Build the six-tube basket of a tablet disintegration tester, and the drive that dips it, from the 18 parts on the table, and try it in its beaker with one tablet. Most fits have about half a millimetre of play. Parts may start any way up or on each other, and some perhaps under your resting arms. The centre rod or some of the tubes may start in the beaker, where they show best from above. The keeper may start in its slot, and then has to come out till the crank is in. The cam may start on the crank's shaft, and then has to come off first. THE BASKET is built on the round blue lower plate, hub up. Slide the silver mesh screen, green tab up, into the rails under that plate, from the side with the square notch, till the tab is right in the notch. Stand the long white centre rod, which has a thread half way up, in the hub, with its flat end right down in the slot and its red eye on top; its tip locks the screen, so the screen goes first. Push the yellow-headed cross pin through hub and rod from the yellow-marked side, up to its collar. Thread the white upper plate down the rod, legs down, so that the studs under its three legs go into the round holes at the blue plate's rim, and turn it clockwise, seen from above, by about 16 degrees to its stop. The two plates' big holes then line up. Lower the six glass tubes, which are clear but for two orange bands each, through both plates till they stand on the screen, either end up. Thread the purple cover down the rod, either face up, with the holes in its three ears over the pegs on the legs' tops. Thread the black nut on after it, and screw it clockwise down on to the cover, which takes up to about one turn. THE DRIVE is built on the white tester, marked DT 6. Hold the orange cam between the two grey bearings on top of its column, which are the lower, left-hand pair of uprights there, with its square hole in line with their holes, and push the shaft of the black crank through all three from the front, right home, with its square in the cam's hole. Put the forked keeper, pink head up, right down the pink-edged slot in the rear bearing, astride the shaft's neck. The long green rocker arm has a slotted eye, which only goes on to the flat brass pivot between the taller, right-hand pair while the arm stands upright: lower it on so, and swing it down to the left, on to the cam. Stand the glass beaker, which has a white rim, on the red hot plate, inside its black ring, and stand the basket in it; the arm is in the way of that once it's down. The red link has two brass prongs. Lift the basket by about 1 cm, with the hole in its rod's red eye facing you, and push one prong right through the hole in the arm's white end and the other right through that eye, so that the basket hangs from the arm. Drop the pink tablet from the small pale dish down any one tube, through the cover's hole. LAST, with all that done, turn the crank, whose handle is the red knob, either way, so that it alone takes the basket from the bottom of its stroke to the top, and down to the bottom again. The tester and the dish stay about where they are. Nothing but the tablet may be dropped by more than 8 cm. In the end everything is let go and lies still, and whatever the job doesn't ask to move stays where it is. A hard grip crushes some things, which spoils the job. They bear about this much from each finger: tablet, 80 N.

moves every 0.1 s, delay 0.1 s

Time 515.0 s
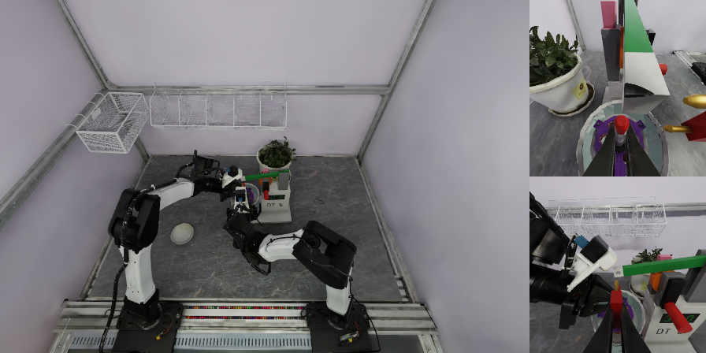C550 R481668372494504600600506505011 L482683388592538511510504401011

L502493498501504500490
L503492497501505499490
L503490496501505499490
L503490497501504498490
L502491497501503498490
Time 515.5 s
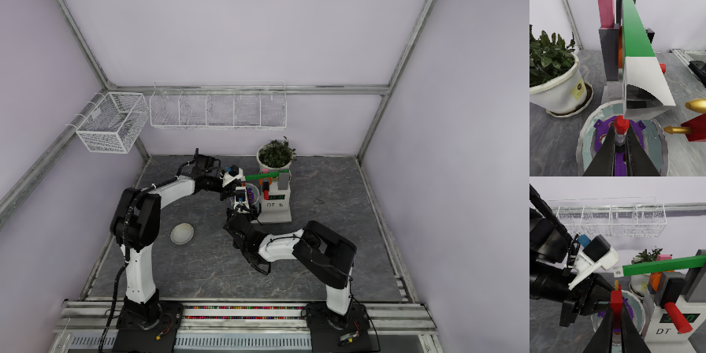C550 R481668372494504600600506505011 L482683387591540508507504400011

L502491498501502498490
L502491498501502497490
L502491498501502497490
L502490499501502497490
L502490499501502497490
L502491499502502498490
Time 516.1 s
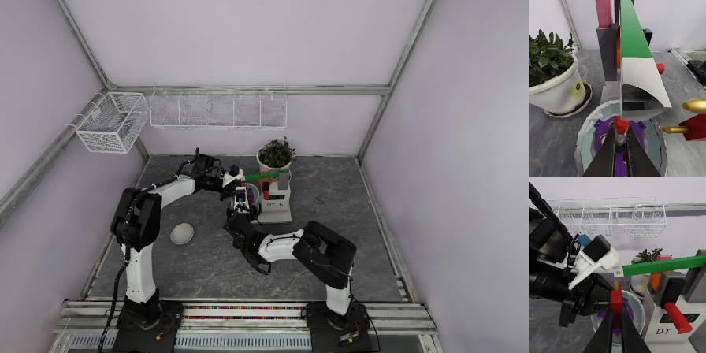C550 R481668372494504600600506505011 L482683387591540507506503400011

L502491500502501498490
L502491500503501498490
L502492501503501498490
L501492501503501498490
L501493502503500498490
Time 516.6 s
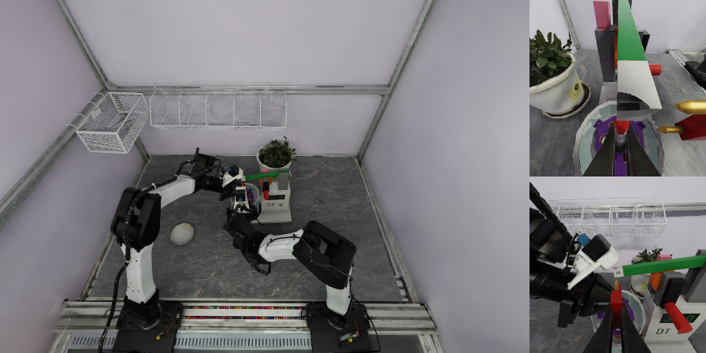C550 R481668372494504600600506505011 L482682387592539506506502400011

L501493502503500498490
L501494502
L500495501
L500496500
L500497500
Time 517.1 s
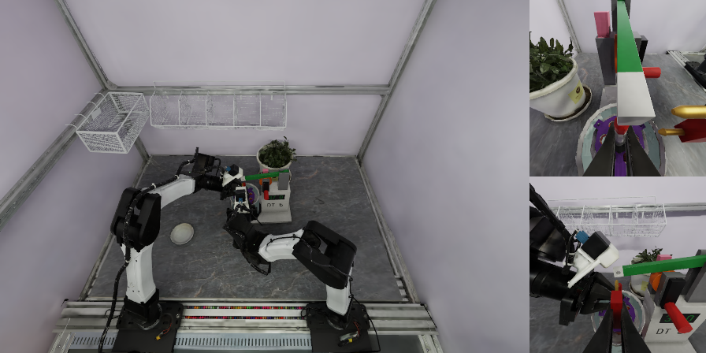C550 R481668372494504600600506505011 L483681387592538506505505400011

L500498499
L499498499
L499498499
hold
hold
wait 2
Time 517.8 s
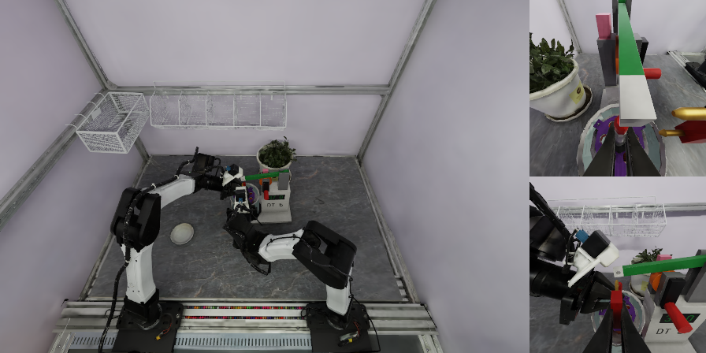C550 R481668372494504600600506505011 L483681387593537507505504400011

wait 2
L500502500
L500502500
L500502500
hold
R501497503 L499500500
R502494507500502501490 L498498499500499501490
R501494506 L499498499
R500497504
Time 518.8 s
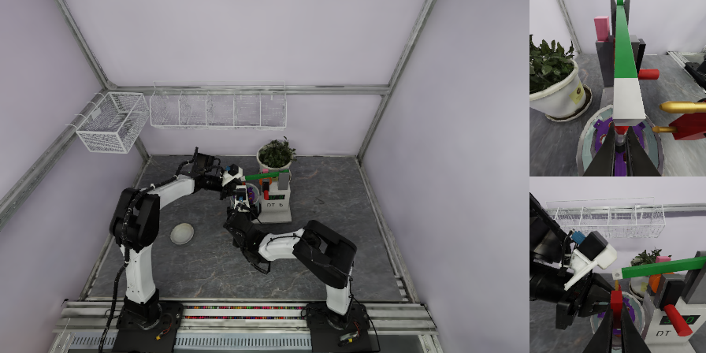C550 R482667373495503600600507504011 L483680387593537507505505400011

R500502500
R501504500
R501504500 L499502501
R501504500 L499502501
R501503500 L499502501
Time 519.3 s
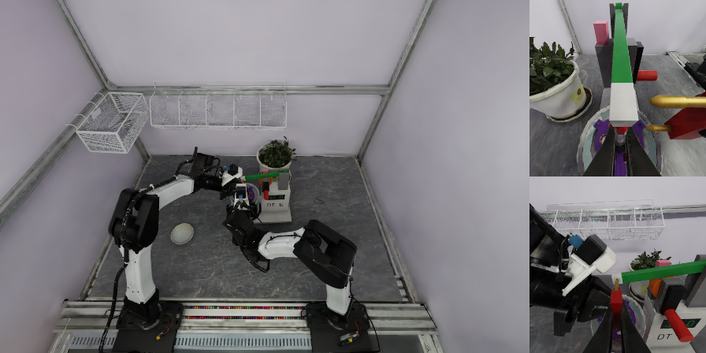C550 R481666374496503600600507504011 L483680387593537507506505400011

R501502500
hold
hold
hold
hold
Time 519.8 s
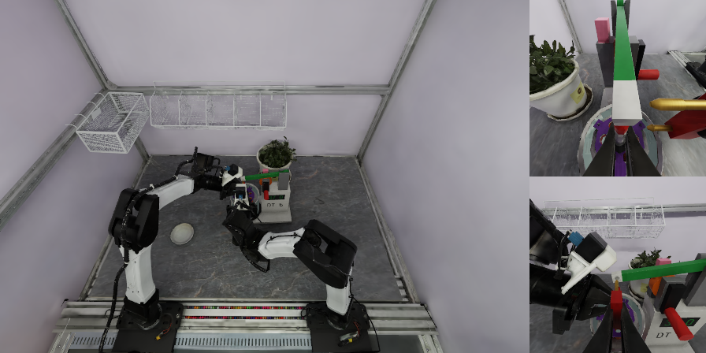C550 R481667374496504600600506504011 L483680387592538508506505400010

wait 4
R500500500
R500500501
hold
R500500501
R499501501
R499501501500499499490
R499501502
R499501502
R499501502
R498501503
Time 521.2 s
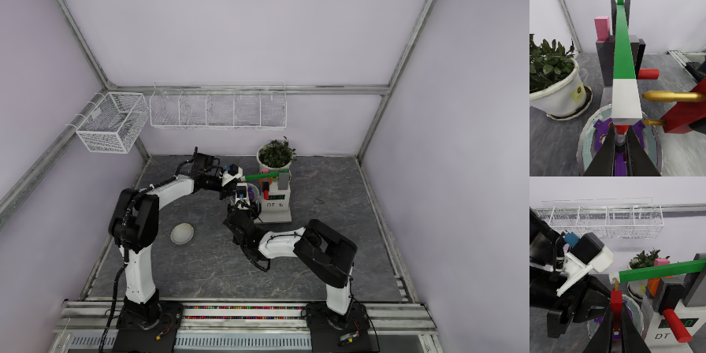C550 R482667374497504600600506503011 L482680387592538508506505400010

R498501504
R497501505
R496501506
R495500506
R494499506
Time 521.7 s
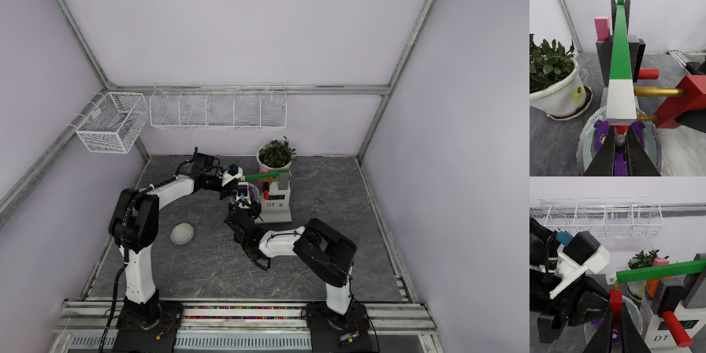C550 R483667376498504600600506502011 L482680387592538508506505400010

R494499506
R494499508
R500500500500500500490
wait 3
R498500498 L500499501
R498500496 L499499502
R498500494 L499499503
R498500493 L499499503
R498501491500498499490 L500499503
R497501489 L500500503
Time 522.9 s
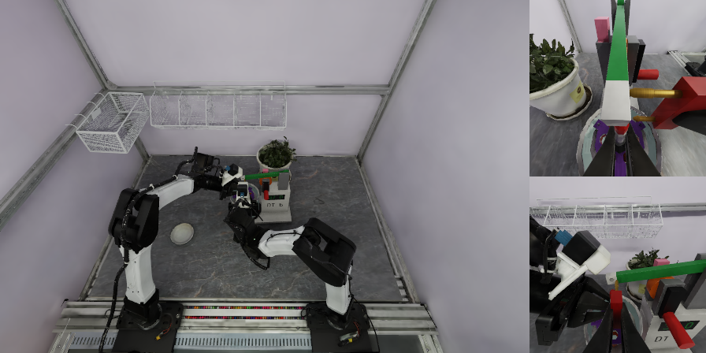C550 R483667376498504600600506502011 L483680387592538507506504400010

R496500488 L500501502
R495498488501497499490 L500501502
R497497490 L500501502
R499497492 L500501502
R499495496 L500502502
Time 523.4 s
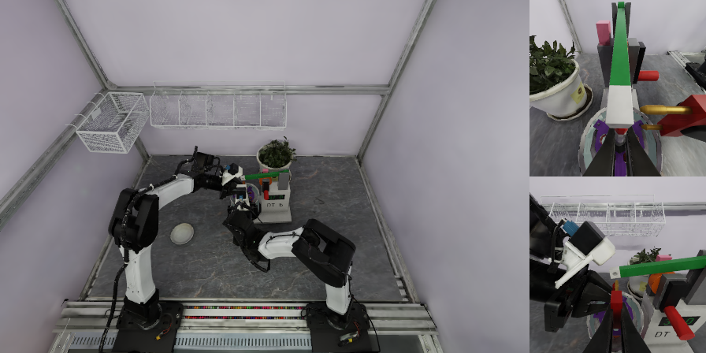C550 R482669374497505600600505503011 L483679387592538508506505400010

R499495498 L500504501
R499495500 L500504500
R499495501 L500505500
R498495502 L500505500
R498495504 L500505500
R498495503 L500504500
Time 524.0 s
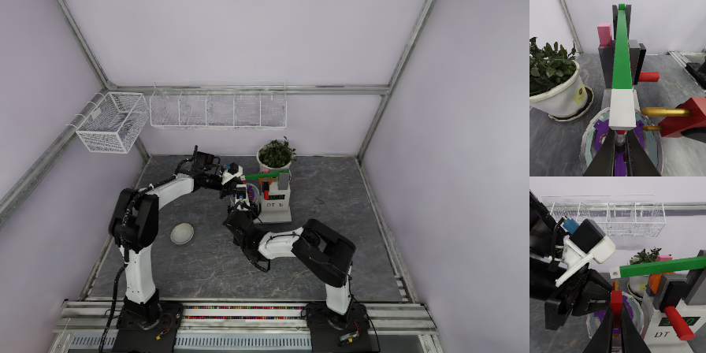C550 R482669375496505600600505503011 L483679387592538507506505400010

R497494502
R496495500
R496495500
R496495500
R496494500
R496495500
R497496500
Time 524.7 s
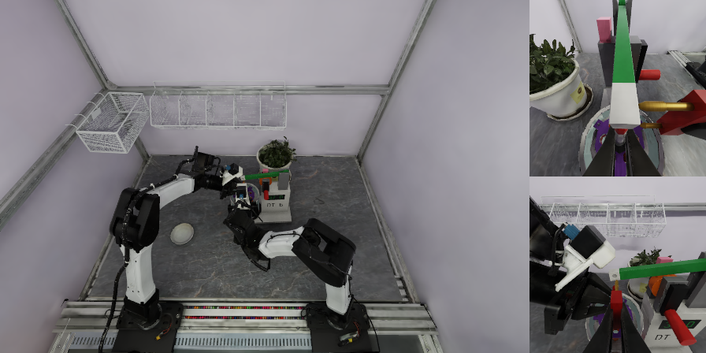C550 R482668375496504600600505504011 L483680387592538507506505400010

R499498500
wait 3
R500500500500501501490
R500500501
R499500503
R499500504
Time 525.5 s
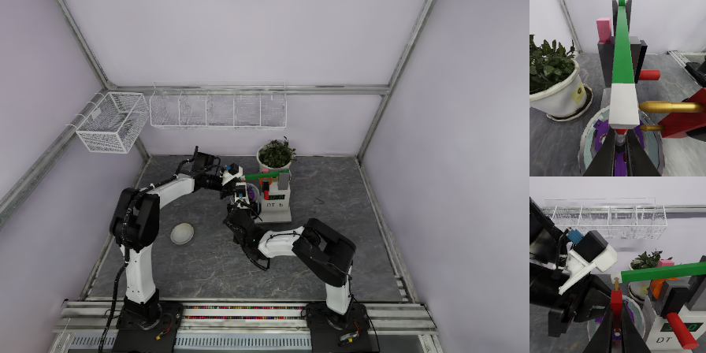C550 R482667375495503600600505505011 L483680387592538507506505400010

R499501503
R501503502
R501504502
R502505502
R502505502
R501504502
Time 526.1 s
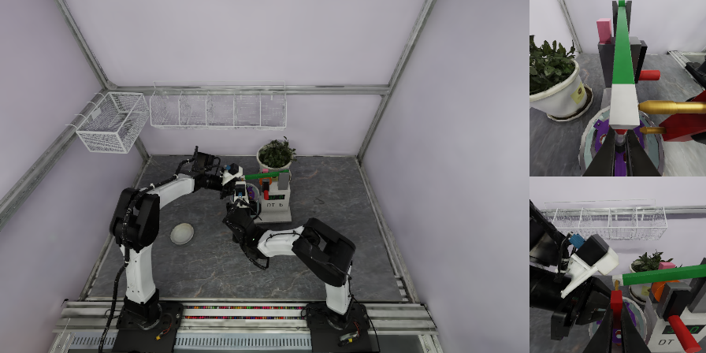C550 R481666376495503600600506504011 L483680387592538507506505400010

R501503501
R501502501
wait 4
R500501501 L499501500
R500501502 L498502500
R500501502 L498503500
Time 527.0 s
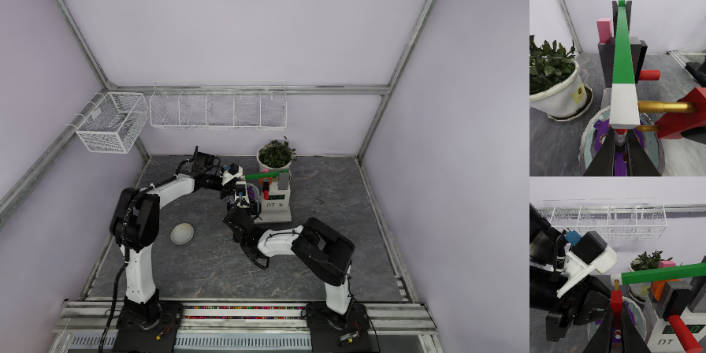C550 R482667376496503600600506504011 L483680387592538507506505400010

R499500503 L499503500
R499500502 L500503500
L500502500
L500502499
L500502500
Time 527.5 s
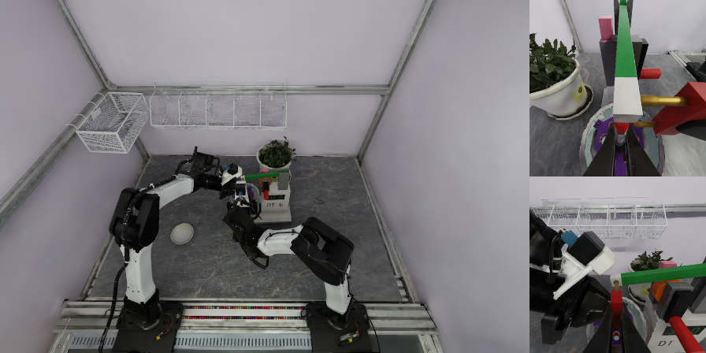C550 R481667377496503600600505504011 L482681387592538507506505400010

L501502500
L501502500
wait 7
L501499499
L502500499
L503500499
L504500498
L504500499
L503500499
L502499500
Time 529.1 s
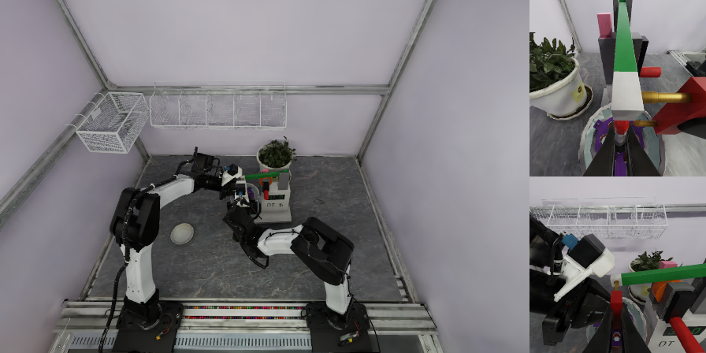C550 R481667377496503600600505504011 L482681387592538507506505400010

L502499500
L502499500
L502499500
L502499500
hold
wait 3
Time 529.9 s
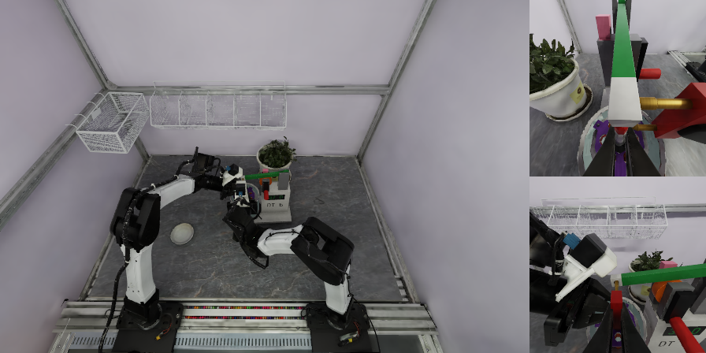C550 R481667377496503600600505504011 L483681387592538507506505400010

hold
R500500501
R500499503
R500499504
R500499504
R500500504
R500500504
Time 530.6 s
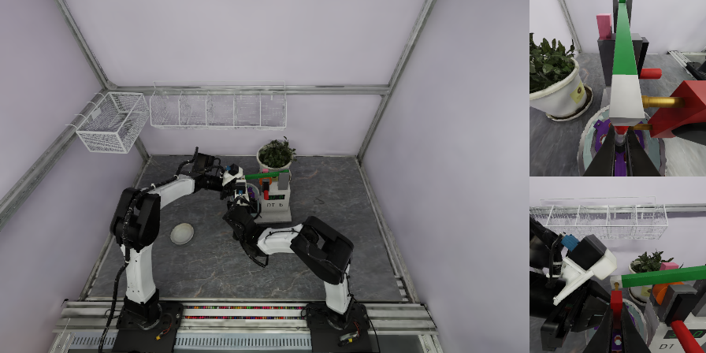C550 R481667379496504600600505504011 L483681387592538507506505400010

R500499505
R499499506
R499498507
R499498508
R499498508
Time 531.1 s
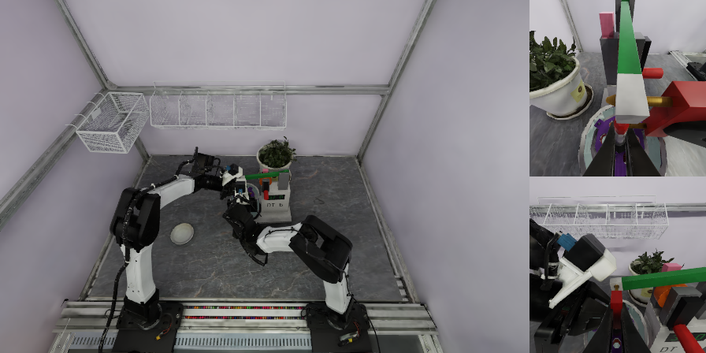C550 R481667380497504600600505503011 L483681388592538508507504400010

R499498507
R499498507
R499498507
R499498505
R499499502
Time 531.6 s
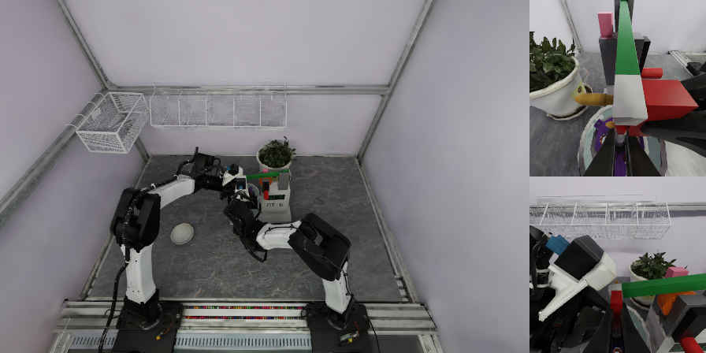C550 R481667383497504600600505503011 L483681388592538508507504400010

R499498501
R499498501
R499499501
R499498501
R499498501
R499498501
R499498501
R499498501
R499498501
hold
R500500500
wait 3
R500500499 L500499500500500500514
R500500497 L500500500500500500514
R500500496 L500500500500500500512
R500499496 L499504500
R500499496 L499507500497499502500
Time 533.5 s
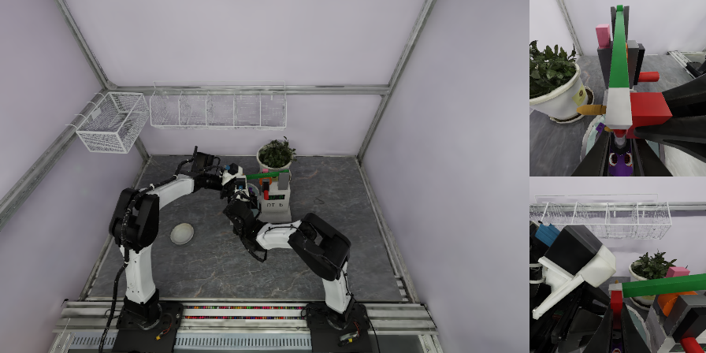C550 R481667383497504600600505503011 L483679387593537508505507400023

R500499496 L499507500497499501500
R501499496500500500514 L499507500497499501500
R501499496500500500513 L499507500497499501500
R500499496500500500511 L499507500497499501500
R502499496 L499507500497499501500
R502499496 L499507500497499501500
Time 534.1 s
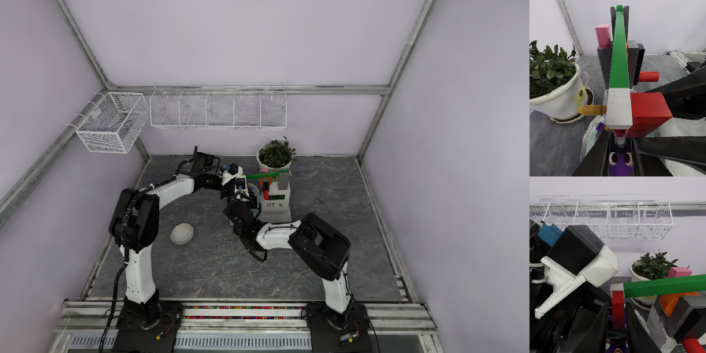C550 R481667383496504600600505504023 L483679387593537508505507400023

R503499497 L499507500497499501500
R503500497 L499506500497499501500
R503500498 L500506500
R503499498 L500506500
R502498498 L500506500
R502498498 L499506501
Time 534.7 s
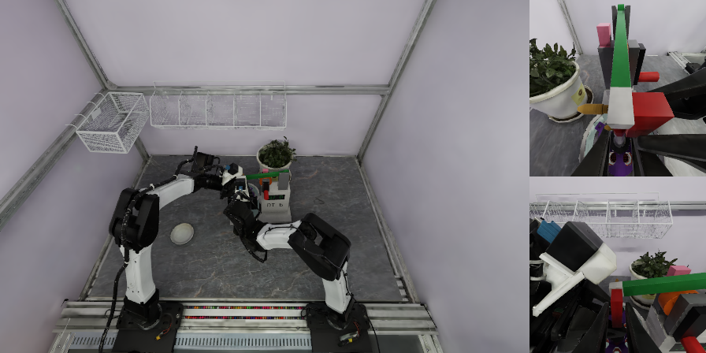C550 R482668383496504600600504503023 L483679387593537508506505400023

R501498498 L499505501
L500504500
hold
hold
hold
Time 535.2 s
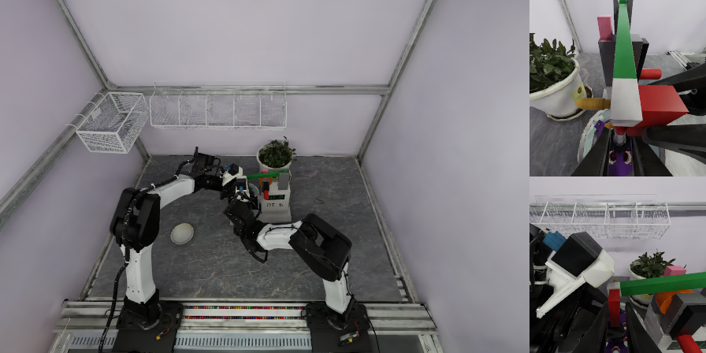C550 R482667382497504600600505503023 L483681387592538507506504400023

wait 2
R499500498500500501506
R499500495500500501506
R500500490 L496498500
R501500486 L492497501
R502499477 L489494500
R503499470 L486490499
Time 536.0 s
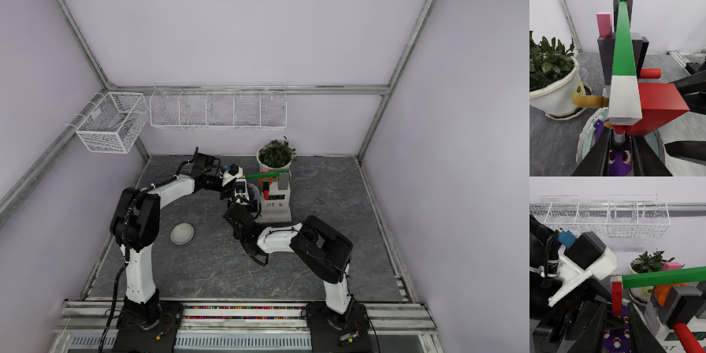C550 R481668377496504600600504504028 L482681387592539507506503400023

R505500463500501501518 L480483499
R508501460499502501518 L476475497
R509501471499502501510 L481472497504502499500
R522505484494503501500 L477461496506502498500
R532510495490503499500 L476454495507503497500
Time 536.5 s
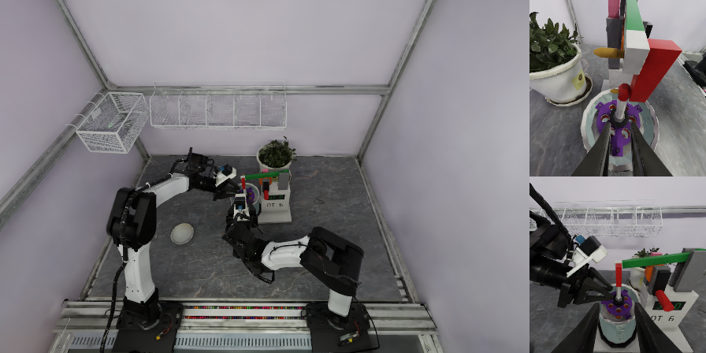C550 R483667363494505600600506506046 L475682387591542507508498400023

R532513498489502498500 L477455494507503497500
R530515502488502497500 L477457494506503496500
R524521505487500495500 L481462492505503497500
R521523505487499494500 L483464491505503497500
R518522504488499494500 L485465492505503497500
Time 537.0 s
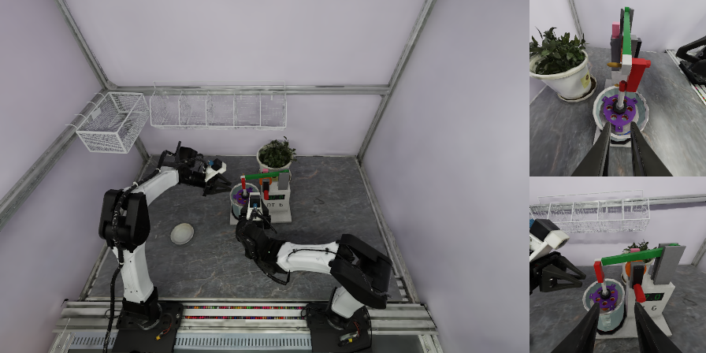C550 R494666362496515599600508503046 L466675387590542507508499400023

R513520503490499495500 L489466493506503496500
R510518503492498495500 L490467494506502496500
R510517503493499496500 L491469494506502496500
R511515503493499496500 L491468495506502496500
R510512503493499497500 L491467495507502496500
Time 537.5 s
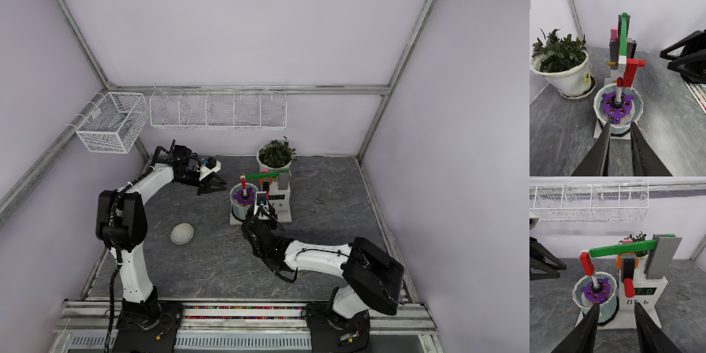C550 R498669362496522597600506503046 L462673386591542506508499400023

R510511503494499497500 L491467495507502496500
R509511502494499497500 L493469495506502496500
R506512502495500497500 L495471496506502497500
R504511502496500497500 L497472496506502496500
R503510502496500498500 L498475497506502496500
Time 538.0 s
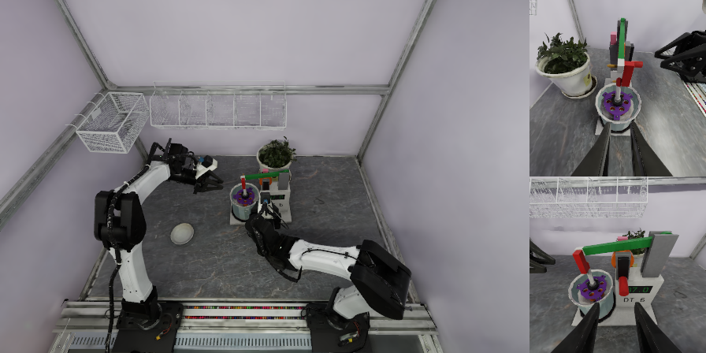C550 R501670362495525597600506504046 L460670385591542506507499400023

R503510502497500498500 L498476497506501496500
R503509502497500498500 L498476498506501496500
R502507502498500498500 L499478498505501497500
R501506501 L500483499504501498500
R500504501 L501492499
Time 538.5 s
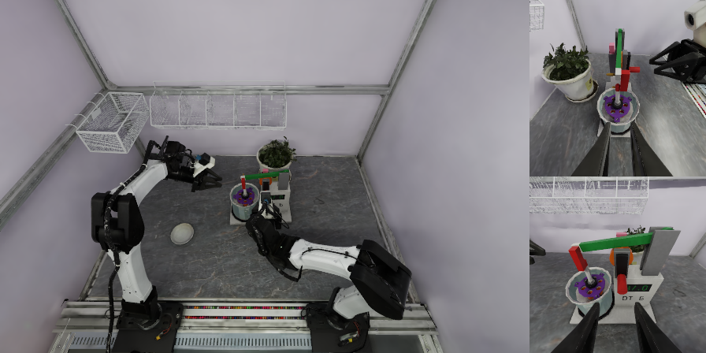C550 R501671363495527596600505504046 L460664385592539507506504400023

R500504501
R500503501 L500504500
R499503500 L500504500
R499502500 L500504500
R499502500 L500504500
L500503500
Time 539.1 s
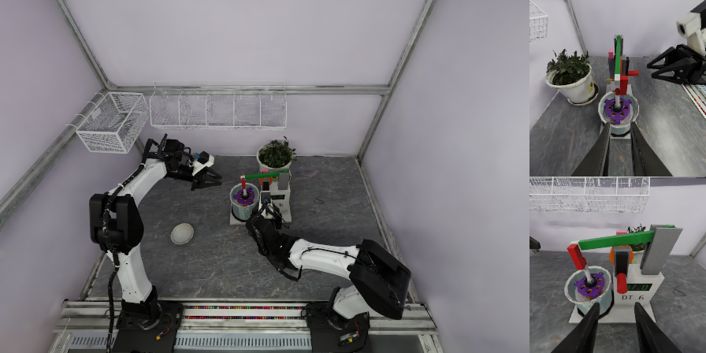C550 R501672363495528596600504504046 L460663385592538507506505400023

L500503500
L500503500
L500503500
L500503500
L500503500
L500503500
L500503500
L500503500
L500503500
L500503500
L500503500
L500502500
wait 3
R502502509
R503505518
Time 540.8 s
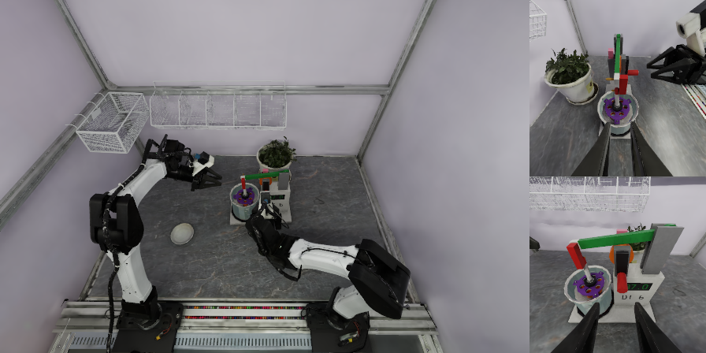C550 R501672363495528596600504504046 L460664385592538507506504400023

R503506524
R500505523
R496500519500496502500
R493495512501496503500
R492493511501496503500
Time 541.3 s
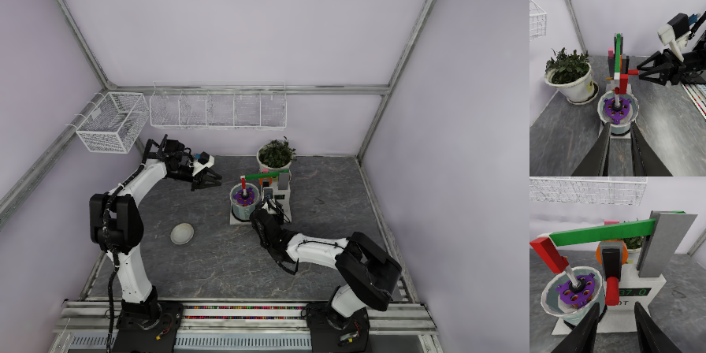C550 R505677370499530595600502501046 L460664385592539507506504400023

R491492511501496503500
R492493513501497502500
R493494511501497502500
R492494510502497502500
R493494511502497502500
